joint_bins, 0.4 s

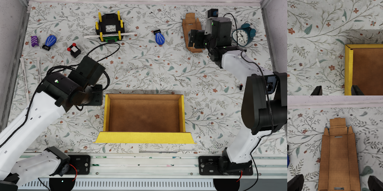R joints 7 113 71 2 -4 7, 524 -230 86, 76 16 -64, 9 -99 -13, 90. L joints -33 75 65 -67 -8 -31, 226 183 157, 28 -1 -96, -2 -100 1, 36. Camera -6 11 867, 31 -1 -95, 1 -100 1

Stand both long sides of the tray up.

128 142 126 144 127 128 255 128 128 128 128 128 128 99
